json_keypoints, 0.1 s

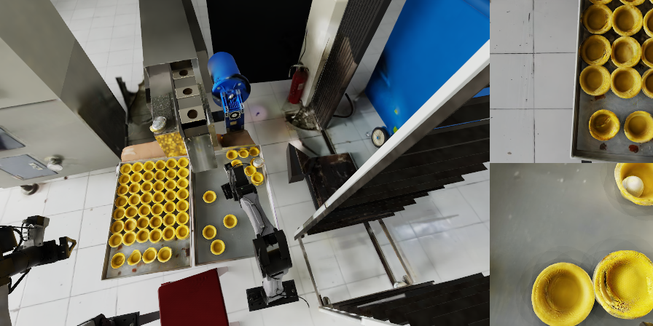R 471 -237 115, 53 17 -83, 29 -96 -1, 76. L 275 378 294, 44 2 -90, 3 -100 -1, 92. Camera 45 -217 1062, 49 -9 -87, -18 -98 0
{"right": {"points": [407.0, -257.1, 214.4, 457.3, -191.0, 115.3, 484.8, -282.9, 114.4]}, "left": {"points": [222.0, 375.4, 401.4, 276.8, 321.9, 293.4, 273.0, 433.8, 294.1]}}

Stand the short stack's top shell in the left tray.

{"right": {"points": [417.2, -334.8, 204.9, 476.6, -286.4, 100.7, 475.5, -382.7, 99.9]}, "left": {"points": [221.8, 375.3, 401.6, 276.6, 321.7, 293.6, 273.0, 433.6, 294.3]}}
